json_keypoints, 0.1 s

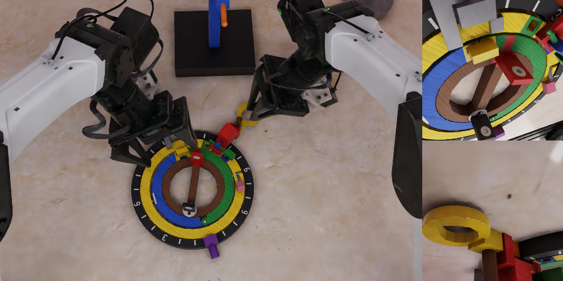R 375 -79 66, -12 49 -86, -98 -19 3, 18. L 290 66 96, -27 -45 -85, 21 -89 40, 80. Camera -6 -1 845, 39 0 -92, 0 -100 0
{"right": {"points": [389.2, -137.9, 169.1, 393.3, -75.1, 65.2, 356.0, -82.2, 66.4]}, "left": {"points": [321.6, 119.8, 198.2, 300.0, 21.4, 116.1, 279.2, 110.7, 75.6]}}

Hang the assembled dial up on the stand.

{"right": {"points": [391.6, -139.5, 175.9, 396.9, -75.3, 73.0, 360.5, -82.4, 73.3]}, "left": {"points": [297.1, 124.7, 207.6, 285.6, 36.2, 112.9, 245.4, 125.2, 88.2]}}
